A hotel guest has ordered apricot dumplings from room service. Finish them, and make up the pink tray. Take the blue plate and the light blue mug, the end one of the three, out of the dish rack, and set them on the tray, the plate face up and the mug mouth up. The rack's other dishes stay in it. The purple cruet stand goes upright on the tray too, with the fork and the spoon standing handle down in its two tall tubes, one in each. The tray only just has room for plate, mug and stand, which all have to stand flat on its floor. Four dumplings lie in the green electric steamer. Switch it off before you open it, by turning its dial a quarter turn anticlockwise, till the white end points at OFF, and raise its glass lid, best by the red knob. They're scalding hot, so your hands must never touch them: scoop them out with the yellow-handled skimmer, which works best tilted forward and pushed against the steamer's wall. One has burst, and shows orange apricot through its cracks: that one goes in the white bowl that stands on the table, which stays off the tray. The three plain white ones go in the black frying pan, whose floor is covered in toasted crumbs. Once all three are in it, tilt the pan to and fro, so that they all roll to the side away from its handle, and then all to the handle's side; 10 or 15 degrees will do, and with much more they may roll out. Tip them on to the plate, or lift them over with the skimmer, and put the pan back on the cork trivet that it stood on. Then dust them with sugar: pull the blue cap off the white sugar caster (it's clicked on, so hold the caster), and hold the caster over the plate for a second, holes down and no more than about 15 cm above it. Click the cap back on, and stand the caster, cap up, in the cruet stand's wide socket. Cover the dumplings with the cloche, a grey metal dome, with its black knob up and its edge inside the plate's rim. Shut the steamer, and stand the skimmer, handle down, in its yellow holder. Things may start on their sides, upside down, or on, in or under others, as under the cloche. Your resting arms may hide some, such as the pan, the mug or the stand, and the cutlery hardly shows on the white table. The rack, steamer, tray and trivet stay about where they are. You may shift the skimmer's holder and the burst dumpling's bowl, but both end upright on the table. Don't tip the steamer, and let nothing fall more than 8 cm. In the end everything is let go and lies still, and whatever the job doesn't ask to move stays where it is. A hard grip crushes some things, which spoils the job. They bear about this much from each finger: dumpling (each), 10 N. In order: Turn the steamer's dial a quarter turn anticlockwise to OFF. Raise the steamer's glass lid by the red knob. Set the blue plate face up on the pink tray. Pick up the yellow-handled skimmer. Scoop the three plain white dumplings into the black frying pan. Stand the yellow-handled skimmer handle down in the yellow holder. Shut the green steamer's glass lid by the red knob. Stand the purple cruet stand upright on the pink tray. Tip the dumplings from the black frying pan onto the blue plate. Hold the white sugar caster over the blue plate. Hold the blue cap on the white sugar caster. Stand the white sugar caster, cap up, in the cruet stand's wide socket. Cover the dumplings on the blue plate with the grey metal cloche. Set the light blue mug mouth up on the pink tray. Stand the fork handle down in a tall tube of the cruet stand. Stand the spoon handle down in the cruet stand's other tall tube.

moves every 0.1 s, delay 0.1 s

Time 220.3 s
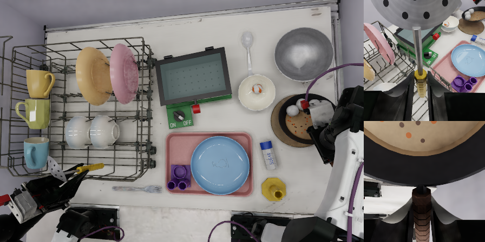C578 R568696234508597478595499532019 L410641232570514570571501429016

hold
hold
hold
hold
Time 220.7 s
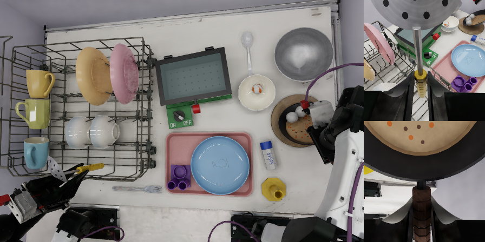C578 R568696234508597478595499532019 L410641232570514570571501429016

hold
R500504505505499502490
R500506510510498503490
R501508509514498505490
R500508505516498506490
R500506501518498506490
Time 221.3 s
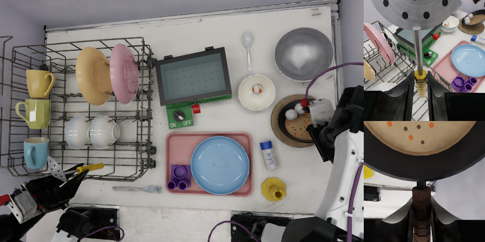C578 R568698237506599485595499532019 L410641232570514570571501429016

R501504500519498506490
R500503503520497506490
R500504505520497506490
R499504507521497506490
